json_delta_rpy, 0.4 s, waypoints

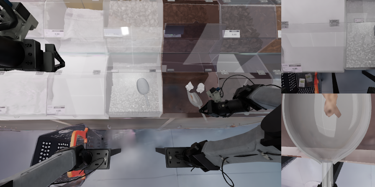R 214 -351 100, 13 39 -91, -14 -90 -40, 12. L 277 271 415, 48 0 -88, -2 -100 -2, 92. Camera 51 -3 671, 43 -2 -90, -2 -100 2

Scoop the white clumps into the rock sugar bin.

{"right": {"position": {"x": 13.4, "y": -1.4, "z": -23.3}, "rotation": {"roll": -0.5, "pitch": -0.2, "yaw": 0.0}, "grip": 0.00}, "left": {"position": {"x": 0.1, "y": 0.0, "z": 0.3}, "rotation": {"roll": 0.0, "pitch": -0.1, "yaw": 0.0}}}
